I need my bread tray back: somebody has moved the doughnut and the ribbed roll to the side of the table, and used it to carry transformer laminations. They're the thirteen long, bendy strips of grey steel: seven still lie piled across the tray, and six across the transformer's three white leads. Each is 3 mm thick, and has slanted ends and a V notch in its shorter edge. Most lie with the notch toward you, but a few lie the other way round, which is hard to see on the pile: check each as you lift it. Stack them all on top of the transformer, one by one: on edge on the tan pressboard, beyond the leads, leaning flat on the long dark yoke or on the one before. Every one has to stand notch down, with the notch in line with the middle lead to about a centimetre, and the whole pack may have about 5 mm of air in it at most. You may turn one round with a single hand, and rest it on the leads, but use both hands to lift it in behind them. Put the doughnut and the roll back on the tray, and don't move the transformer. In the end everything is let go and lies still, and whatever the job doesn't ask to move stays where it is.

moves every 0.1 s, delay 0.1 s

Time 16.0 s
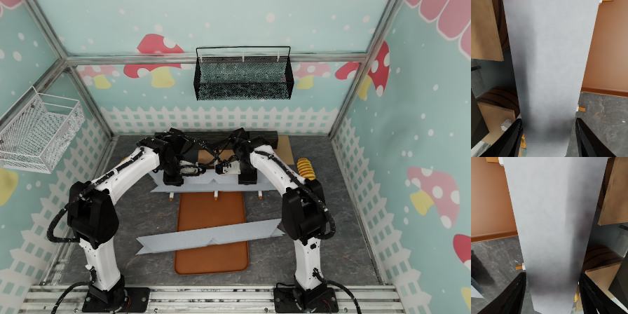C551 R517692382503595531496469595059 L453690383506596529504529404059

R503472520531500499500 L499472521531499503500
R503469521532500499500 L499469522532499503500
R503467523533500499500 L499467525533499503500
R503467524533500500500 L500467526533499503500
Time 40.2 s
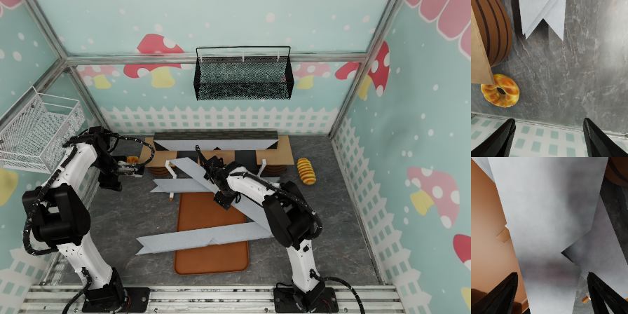C551 R501710369511595528557470577078 L397690379505599514502514401078

R499500499499500501476
R499500500499500500488
R500500500500500500495
R500499500500500500495
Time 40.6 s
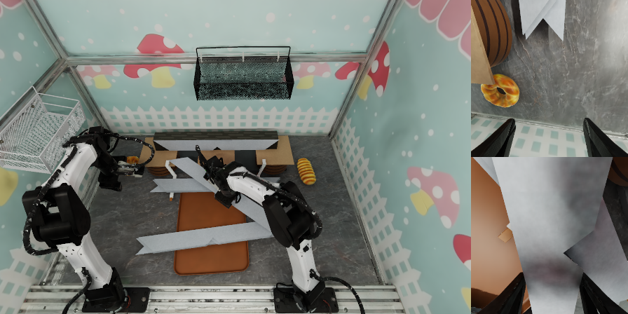C551 R501710369511595528557471577059 L397690379505599514502514401078

R500499500500500500495
R500499500500500500505
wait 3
R500476497
R500453495
R504432495500500502500
R509420494500500504500
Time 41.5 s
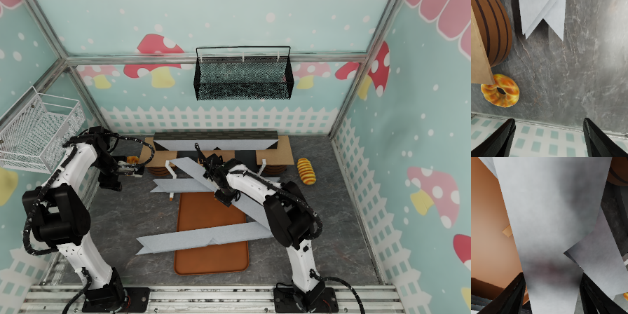C551 R501705369511596526557472578059 L397690379505599514502514401078

R520417492499499505500
R528417491498499506500
R524442491498499504500
R515466489
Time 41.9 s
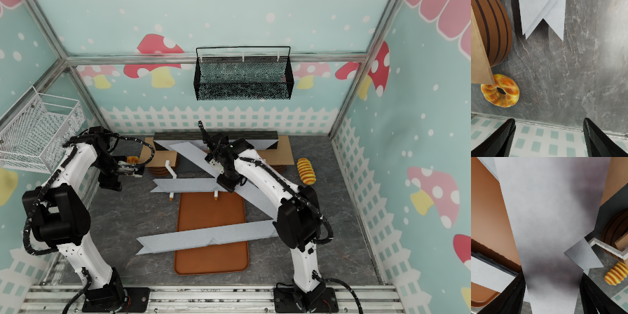C551 R504682370506596527559475577059 L397690379505599514502514401078

R507486488498498500500
R501492490
R499491495
R499490497
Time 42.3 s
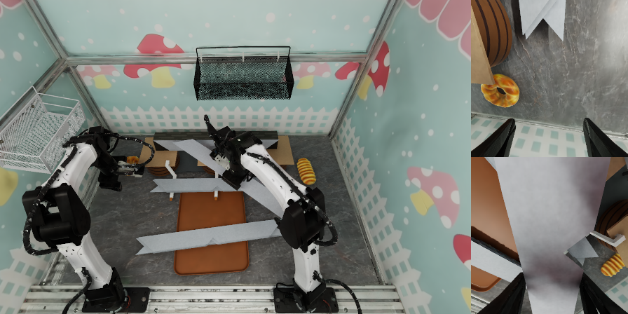C551 R508678369507597523559477577059 L397690379505599514502514401078

R499490498
R498490498
R498492499
R499495499
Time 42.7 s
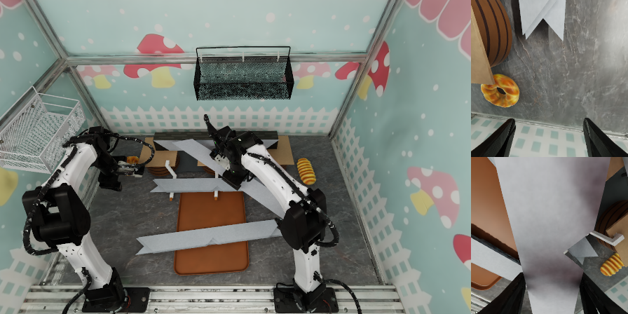C551 R508676368505597525558477578059 L397690379505599514502514401078

hold
hold
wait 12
R500501501500510503500
R500501501499521506500
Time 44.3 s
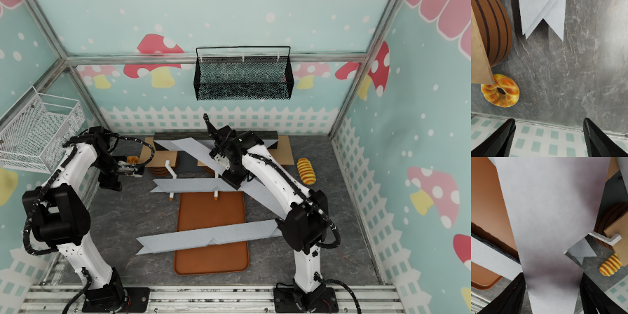C551 R508676368505597525559477577059 L397690379505599514502514401078

R500501500499535510500
R500501500499546512500
R501501501499555515500
R501501501499562517500
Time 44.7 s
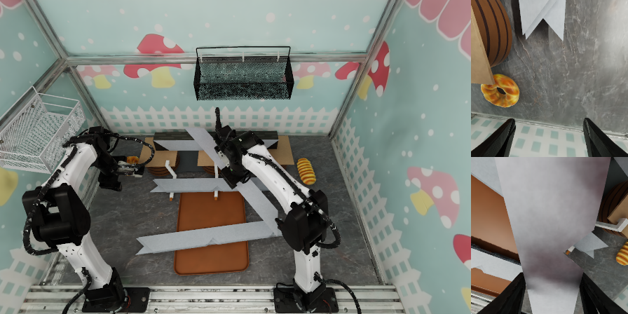C551 R506676368504597524581483556059 L397690379505599514502514401078

R500501500499566518500
R501501501499569519500
R501501501499570519500
R501501501499570519500
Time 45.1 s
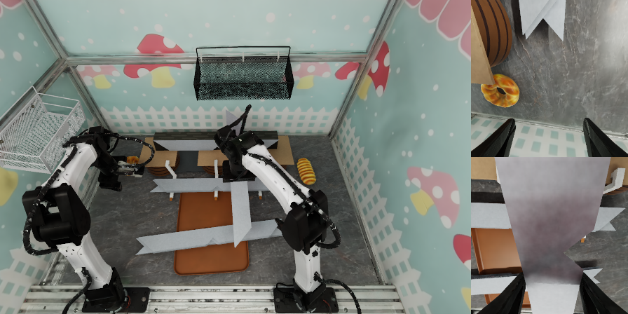C551 R505675369502597522600498499059 L397690379505599514502514401078

R501501501500570519500
R501501501500570519500
R501501501500567518500
R501501500500564518500
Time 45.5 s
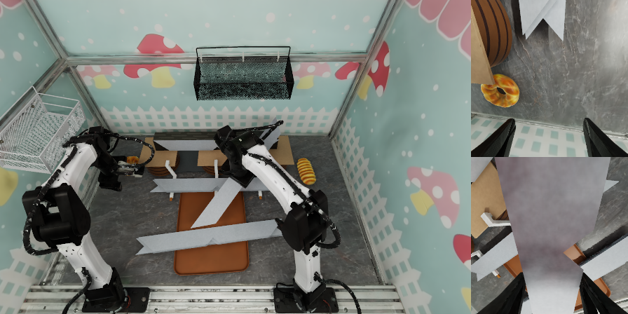C551 R505675371499597522577515438059 L397690379505599514502514401078

R501501500500556515500
R501501500499549513500
R497512508495536509500
R492523516491526506500
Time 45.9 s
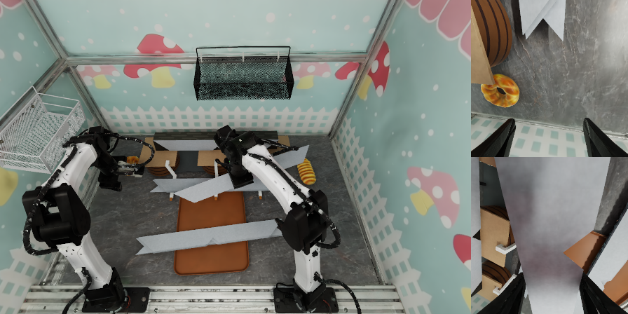C551 R505674373497597524533524409059 L397690379505599514502514401078

R488533523488518503500
R488544521485513500500
R491548515484509498500
R492544511484507498500
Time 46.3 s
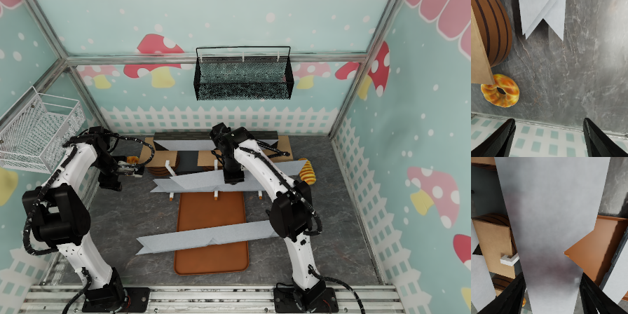C551 R500683381494598517516518403059 L397690379505599514502514401078

R493542506486505497500
R496539502487504497500
R499537497488503496500
R500532497489502496500
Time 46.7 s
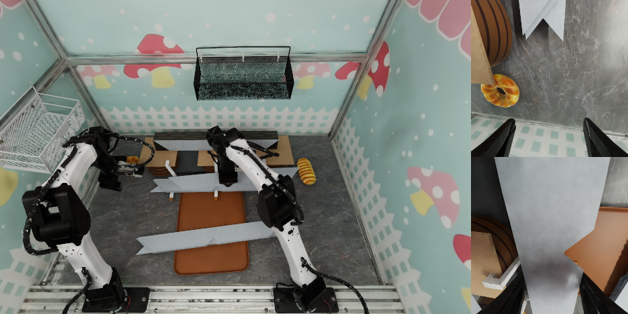C551 R495695385494600507512508401059 L397690379505599514502514401078

R500527498491502496500
R503524496492502496500
R506522494493502496500
R508520493494502496500
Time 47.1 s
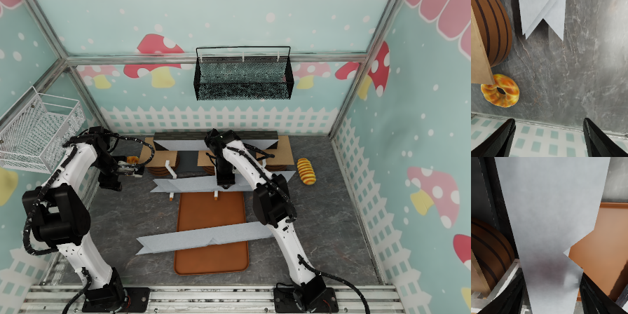C551 R493700386494600503512504401059 L397690379505599514502514401078

R508522493494502496500
R507522494495502496500
R507519496496502497500
R507517496496502497500
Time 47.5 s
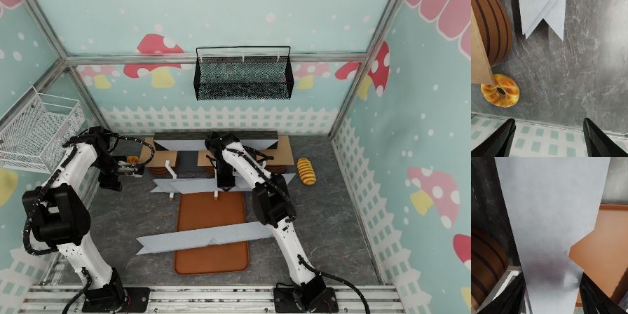C551 R493704386495600501512501401059 L397690379505599514502514401078

R507513496496502497500
R506509496496502497500
R507509495496502497500
R507509495496502497500
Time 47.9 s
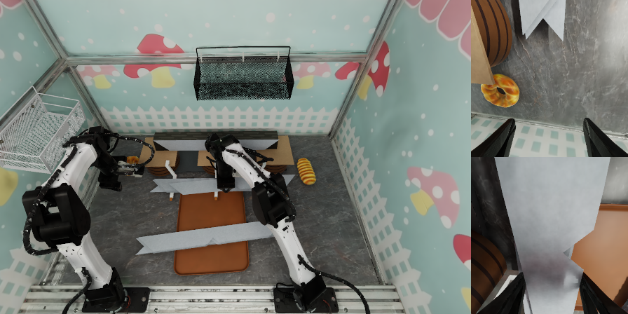C551 R493706386494600501512501401059 L397690379505599514502514401078

R508509495496501497500
R508509495496502496500
R508508495496501496500
R507507495496501497500
R506507496497501497500
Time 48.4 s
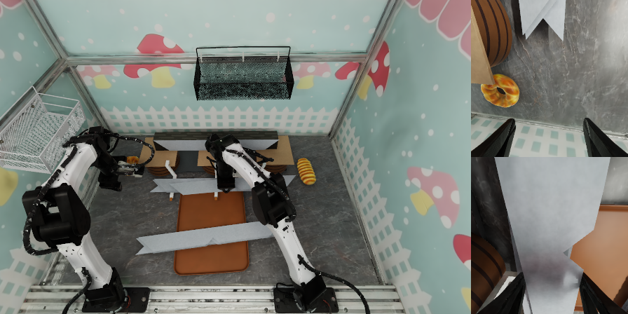C551 R494707385495600500511500401059 L397690379505599514502514401078

R504506498498501498500
R503504499
R501502499
hold
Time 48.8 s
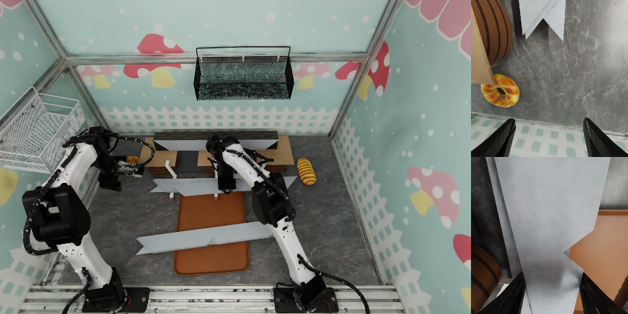C551 R495708384496600497510498401059 L397690379505599514502514401078

R501501500500500499519
R501500500500500499519
R500500500500499499512
R500500501
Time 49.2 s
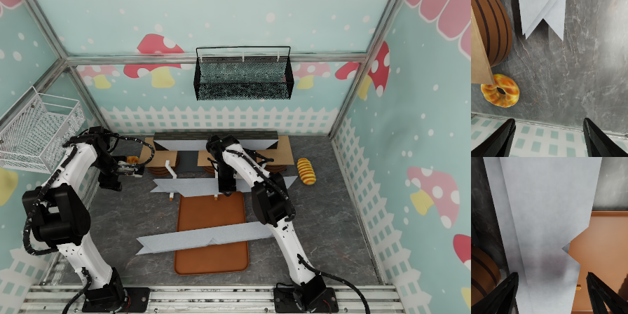C551 R495708384497600497510497401077 L397690379505599514502514401078

hold
hold
R504486502502496500500
R508471502504493501500
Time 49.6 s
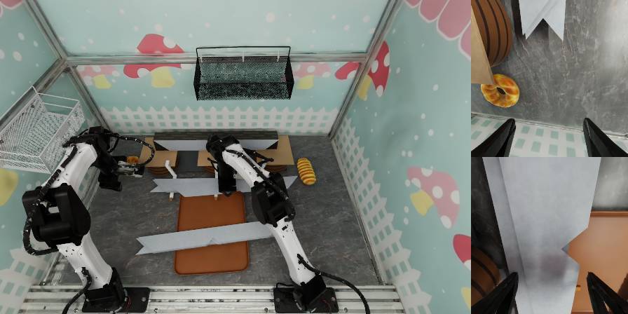C551 R495708384498600497510497401077 L397690379505599514502514401078

R510465502505491501500
R521460503507488502500
R530455505509484503500
R532455505510484503500
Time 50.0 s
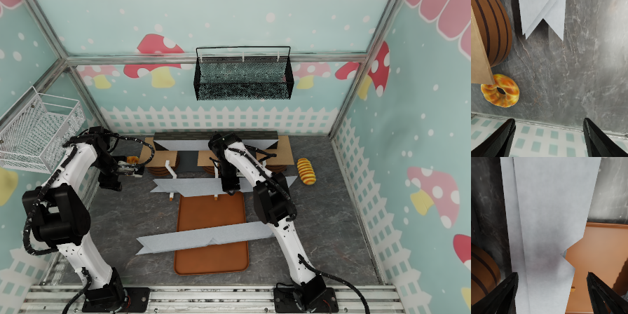C551 R500705384500600496518496402077 L397690379505599514502514401078

R535461509511483503500 L511500500
R535471509511482503500 L523500500
R534478508509482502500 L529500499
R536479510510481502500 L535500499500498500500
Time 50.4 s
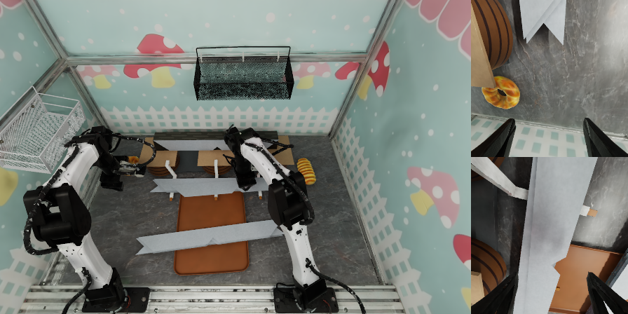C551 R513697384500600500530500405077 L400690379506599514501514401078

R537478512511481502500 L534500497500496500500
R536479510511481502500 L530499497500495501500
R536479511512481502500 L530498497501495501500
R537481512512481502500 L531498498501495501500
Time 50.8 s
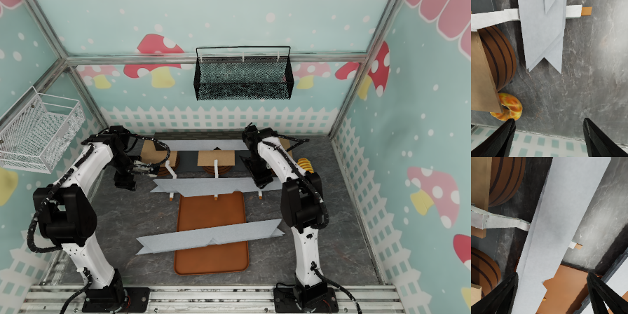C551 R528695385499600503545503411077 L413690380506599514501514401078

R534483512511481502500 L529497498501495501500
R520484511510470500500 L534497498501495500500
R505484509509459499500 L537497499501495500500
R495485507508463499500 L529497500501495501500
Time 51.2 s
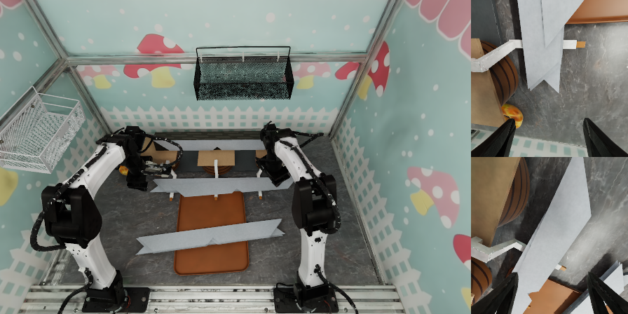C551 R538695386500600505559504419077 L423690379506599514502514401078

R492484505508452497500 L531497501501495501500
R492485504507442496500 L533499503501495501500
R492485504507449497500 L526500502500495501500
R492484504507443496500 L531500502500496501500
